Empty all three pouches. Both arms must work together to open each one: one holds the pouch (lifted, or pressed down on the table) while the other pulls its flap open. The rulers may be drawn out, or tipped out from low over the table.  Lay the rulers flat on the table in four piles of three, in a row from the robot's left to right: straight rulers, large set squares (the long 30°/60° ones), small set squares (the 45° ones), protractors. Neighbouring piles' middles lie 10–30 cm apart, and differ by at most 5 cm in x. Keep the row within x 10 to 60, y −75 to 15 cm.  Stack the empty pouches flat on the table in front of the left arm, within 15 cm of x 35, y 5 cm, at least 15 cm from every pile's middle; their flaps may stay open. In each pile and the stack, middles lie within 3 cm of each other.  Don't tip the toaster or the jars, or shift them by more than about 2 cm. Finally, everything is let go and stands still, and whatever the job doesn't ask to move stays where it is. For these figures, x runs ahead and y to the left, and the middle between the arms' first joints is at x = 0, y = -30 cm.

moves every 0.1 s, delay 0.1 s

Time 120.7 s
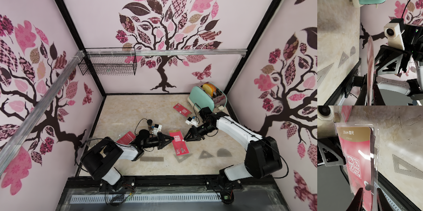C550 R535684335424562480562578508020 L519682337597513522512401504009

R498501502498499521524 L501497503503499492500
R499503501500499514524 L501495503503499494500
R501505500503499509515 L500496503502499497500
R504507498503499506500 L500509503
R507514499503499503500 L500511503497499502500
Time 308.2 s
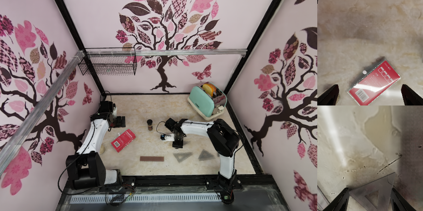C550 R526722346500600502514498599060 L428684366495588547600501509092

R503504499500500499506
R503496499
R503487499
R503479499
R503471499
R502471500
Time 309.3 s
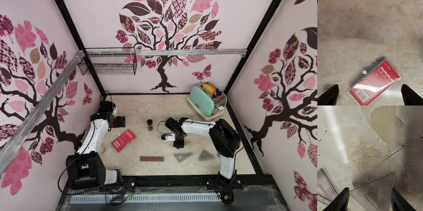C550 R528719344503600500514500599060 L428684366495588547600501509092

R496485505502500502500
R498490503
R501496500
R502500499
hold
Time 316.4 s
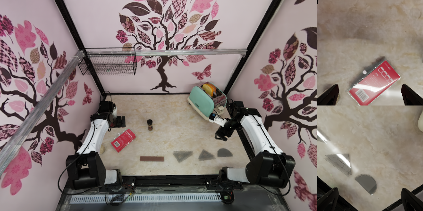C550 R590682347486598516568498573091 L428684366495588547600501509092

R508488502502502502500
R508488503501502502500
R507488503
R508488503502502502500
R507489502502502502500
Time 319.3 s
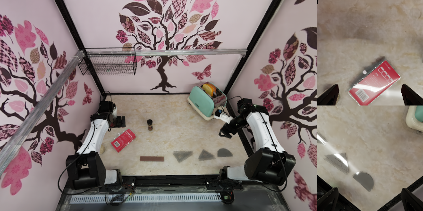C550 R595677348483597518572500569091 L428684366495588547600501509092

done
